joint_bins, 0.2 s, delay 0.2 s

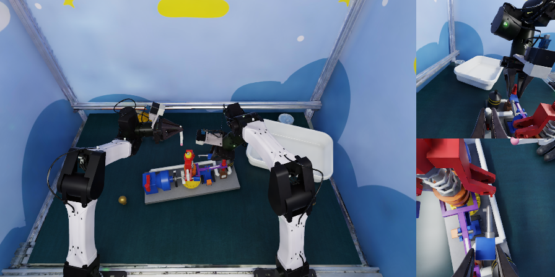R joints 19 116 103 -61 -29 -64, 401 -83 145, 7 54 -84, 100 -8 4, 23. L joints -10 129 87 45 77 -10, 480 47 208, 4 -100 0, -99 -4 11, 7. Camera -125 -58 883, 64 -1 -77, -1 -100 0

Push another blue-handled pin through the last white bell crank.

128 129 128 128 127 128 0 126 134 128 138 128 128 0
